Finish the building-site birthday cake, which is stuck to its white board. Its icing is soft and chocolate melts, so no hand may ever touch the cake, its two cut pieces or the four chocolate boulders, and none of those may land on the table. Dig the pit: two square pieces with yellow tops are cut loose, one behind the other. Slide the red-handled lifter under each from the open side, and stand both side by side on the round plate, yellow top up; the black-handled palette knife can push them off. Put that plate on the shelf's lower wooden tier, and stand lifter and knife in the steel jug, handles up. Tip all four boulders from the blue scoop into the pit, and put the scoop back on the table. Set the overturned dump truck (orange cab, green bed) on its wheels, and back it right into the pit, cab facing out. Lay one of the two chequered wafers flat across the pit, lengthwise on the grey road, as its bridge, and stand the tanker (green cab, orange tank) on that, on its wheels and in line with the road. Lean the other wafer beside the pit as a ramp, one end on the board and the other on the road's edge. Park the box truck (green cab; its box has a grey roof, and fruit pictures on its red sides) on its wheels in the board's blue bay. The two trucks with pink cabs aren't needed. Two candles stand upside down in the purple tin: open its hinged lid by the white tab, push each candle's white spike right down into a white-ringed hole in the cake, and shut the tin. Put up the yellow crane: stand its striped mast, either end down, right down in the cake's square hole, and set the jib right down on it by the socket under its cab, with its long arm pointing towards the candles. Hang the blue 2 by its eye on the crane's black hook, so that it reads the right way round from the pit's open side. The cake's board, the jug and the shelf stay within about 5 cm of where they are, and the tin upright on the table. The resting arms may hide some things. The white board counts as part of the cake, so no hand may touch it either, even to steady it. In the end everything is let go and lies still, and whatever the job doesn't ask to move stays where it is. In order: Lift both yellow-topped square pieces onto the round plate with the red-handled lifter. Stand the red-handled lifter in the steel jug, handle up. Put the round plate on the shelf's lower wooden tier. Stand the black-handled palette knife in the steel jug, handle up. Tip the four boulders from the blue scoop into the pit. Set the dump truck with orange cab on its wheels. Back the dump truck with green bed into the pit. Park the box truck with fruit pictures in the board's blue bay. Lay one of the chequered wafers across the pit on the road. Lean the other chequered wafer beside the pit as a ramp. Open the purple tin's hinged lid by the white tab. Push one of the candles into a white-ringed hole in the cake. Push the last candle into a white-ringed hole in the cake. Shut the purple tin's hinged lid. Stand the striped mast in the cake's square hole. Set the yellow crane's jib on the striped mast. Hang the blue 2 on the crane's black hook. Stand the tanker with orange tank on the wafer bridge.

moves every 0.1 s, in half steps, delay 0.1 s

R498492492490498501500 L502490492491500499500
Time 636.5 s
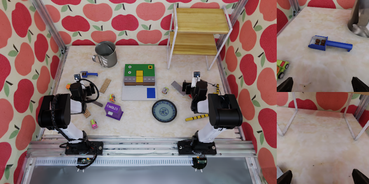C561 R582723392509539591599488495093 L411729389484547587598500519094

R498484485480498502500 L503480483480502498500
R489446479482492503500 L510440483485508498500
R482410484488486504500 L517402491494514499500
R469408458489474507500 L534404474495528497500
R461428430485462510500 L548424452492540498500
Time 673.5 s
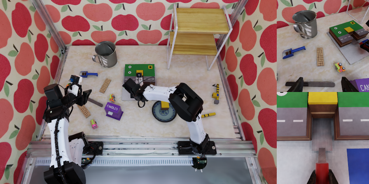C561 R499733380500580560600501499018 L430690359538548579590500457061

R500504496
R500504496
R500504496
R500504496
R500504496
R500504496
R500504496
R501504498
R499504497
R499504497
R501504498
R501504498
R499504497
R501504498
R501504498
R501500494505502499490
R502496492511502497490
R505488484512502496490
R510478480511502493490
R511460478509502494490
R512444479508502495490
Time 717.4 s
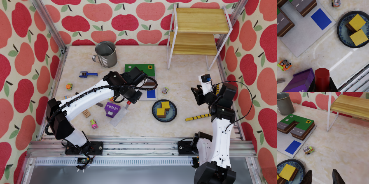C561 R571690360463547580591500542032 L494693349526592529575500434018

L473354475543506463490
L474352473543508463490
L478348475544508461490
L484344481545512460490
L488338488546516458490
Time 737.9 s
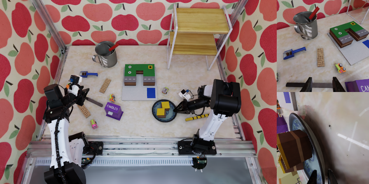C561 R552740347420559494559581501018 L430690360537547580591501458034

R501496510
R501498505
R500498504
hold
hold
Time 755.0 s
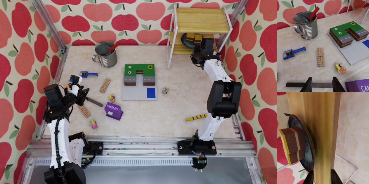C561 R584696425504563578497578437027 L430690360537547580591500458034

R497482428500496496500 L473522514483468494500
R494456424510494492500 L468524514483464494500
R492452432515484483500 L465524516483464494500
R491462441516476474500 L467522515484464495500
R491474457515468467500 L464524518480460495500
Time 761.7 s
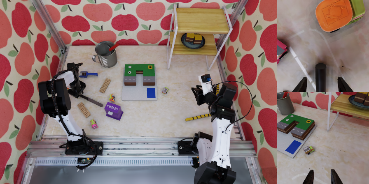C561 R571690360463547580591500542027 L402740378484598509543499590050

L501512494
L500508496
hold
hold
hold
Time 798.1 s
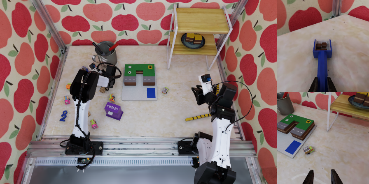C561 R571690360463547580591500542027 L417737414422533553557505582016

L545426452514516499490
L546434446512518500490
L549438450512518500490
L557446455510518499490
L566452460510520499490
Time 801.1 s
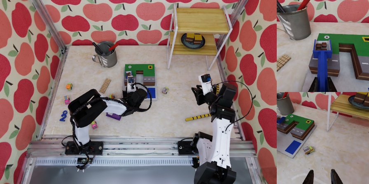C561 R571690360463547580591500542027 L487720384487533593599504512016

L559498503501516491490
L556496504503514490490
L552494503503512490490
L546492505503510490490
L544488505503510490490
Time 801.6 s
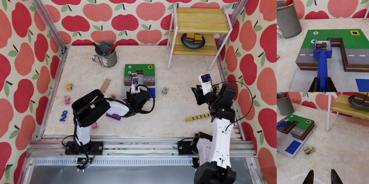C561 R571690360463547580591500542027 L493723382494536593600504504016

L544488505503508490490
L543492503503508490490
L543494503503508490490
L535494505503506490490
L529490506503506490490
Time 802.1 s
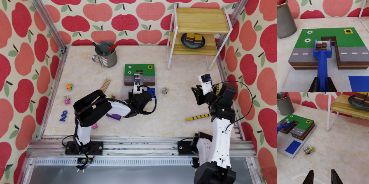C561 R571690360463547580591500542027 L496723382498536593600504501016

L526486507505504491490
L525484508505504491490
L525484508506504490490
L525484508506504490490
L522486506505502491490
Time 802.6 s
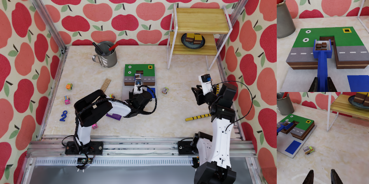C561 R571690360463547580591500542027 L497723382499536593600503500016

L517490503503502495490
L509496501
hold
hold
hold
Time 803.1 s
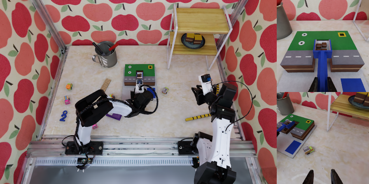C561 R571690360463547580591500542027 L500722383501534594600500499016

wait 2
L498506503499500497490
L499512506500498496490
L499524509
L497532510
L496540507
L494542506498498499490
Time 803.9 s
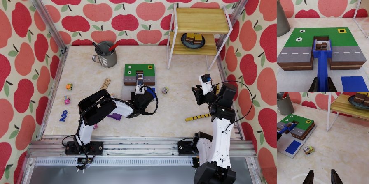C561 R571690360463547580591500542027 L501726383501535594600500498016

L492542505496500500490
L493540503491500499490
L492526505488500500490
L491516504484500500490
L492504505481500500490
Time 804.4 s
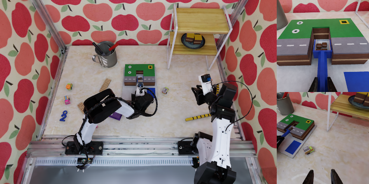C561 R571690360463547580591500542027 L501733383501537593600501498016

L491496504478500501490
L491486504477498500490
L491476504478498498490
L491472504479498497490
L492468505480498495490
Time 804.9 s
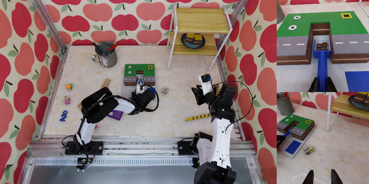C561 R571690360463547580591500542027 L501733384500548588600503498016

L491466506484498495490
L493466508487498494490
L492470505494498494490
L492472502497498493490
L492474502499498495490
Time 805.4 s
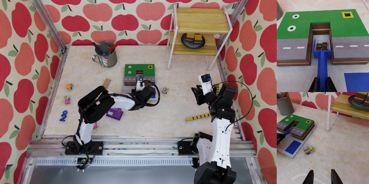C561 R571690360463547580591500542027 L501732385500555584600503498016

L492474502499498495490
L492474502499496495490
L492474502499496495490
L492476505500496496490
L494482506
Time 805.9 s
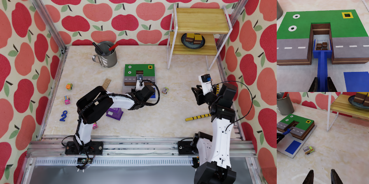C561 R571690360463547580591500542027 L501730385501556583600501498016

L495492504
hold
hold
hold
hold
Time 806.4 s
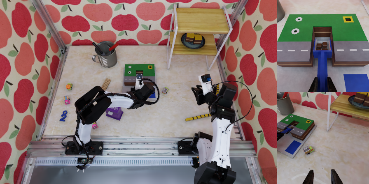C561 R571690360463547580591500542027 L500728385501556583600500499016

L498502496492500502490
L497502493484502504490
L497498493477502503490
L496494495475502503490
L494492494473502502490
L495494492473502502490
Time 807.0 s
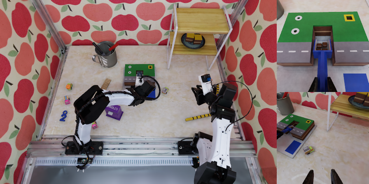C561 R571690360463547580591500542027 L500726386500563578600501500016

L494496491472502504490
L495496490472504504490
L495496492473504502490
L494500494473504502490
L496502495473502502490
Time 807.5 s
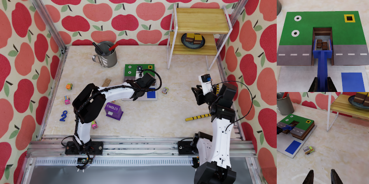C561 R571690360463547580591500542027 L500722388500572569600500499016

L498504496474502505490
L497512493474502505490
L495524492470502507490
L491538492466502510490
L491542492466502510490
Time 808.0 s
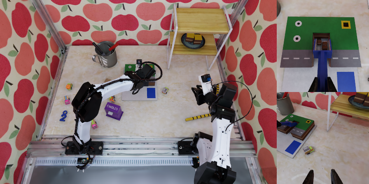C561 R571690360463547580591500542027 L501715390502578562600497500016

L490540489466504510490
L493538489469504509490
L495536490469504509490
L495536490469504509490
L493536489466504510490
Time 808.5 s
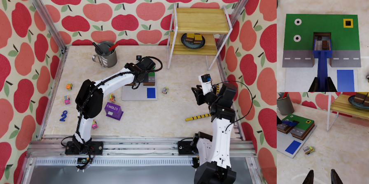C561 R571690360463547580591500542027 L500713392502585552600497500016

L492536490466504510490
L491536488466504510490
L489538487466504510490
L493536489469504509490
L496534495472504508490
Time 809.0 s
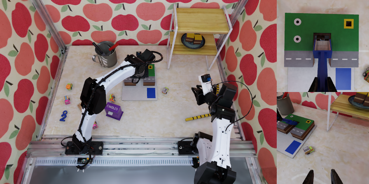C561 R571690360463547580591500542027 L500711395502591542600497501016

L498534496476504509490
L498536499479504508490
L496540491481506507490
L496544488483506509490
L496546484484506507490
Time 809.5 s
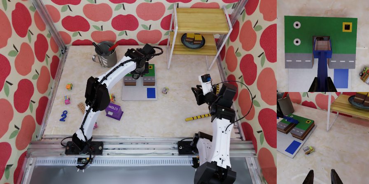C561 R571690360463547580591500542027 L501709397503593538600496502016

L498544485486504508490
L498544487486504508490
L497542489486504508490
L499538490489504507490
L500524493493502503490
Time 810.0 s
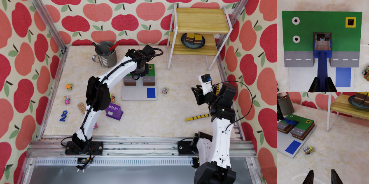C561 R571690360463547580591500542027 L500712396501594533600499501016

L499508497
hold
hold
hold
L503484502517498499490
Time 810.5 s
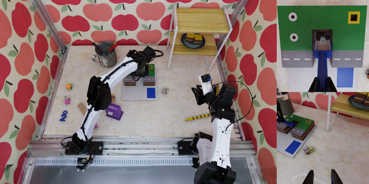C561 R571690360463547580591500542027 L500714396500595531600500500016

L510464506535498496490
L513442506545498495490
L514412511552496492490
L516404517555496491490
L511412516553494490490
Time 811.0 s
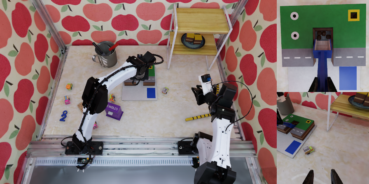C561 R571690360463547580591500542027 L500714393500591542600501498016

L488420500553496490490
L469422486553498490490
L446422486550500491490
L429420497547498491490
L430426507546498490490
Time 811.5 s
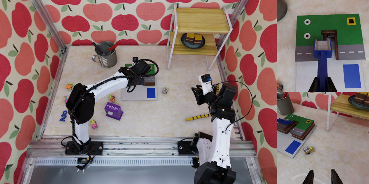C561 R571690360463547580591500542027 L494710387502582558600500497016

L449438518537496492490
L445450518536498494490
L441456516536500494490
L423462507536500494490
L422460514537500492490
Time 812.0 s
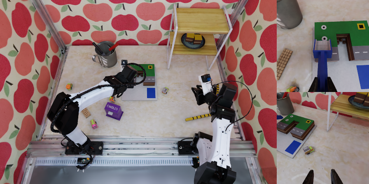C561 R571690360463547580591500542028 L478707384503572569600499496016

L427460521539502489490
L432468524539506489490
L463468522532506489490
L469464524534508490490
L464464525536510491490
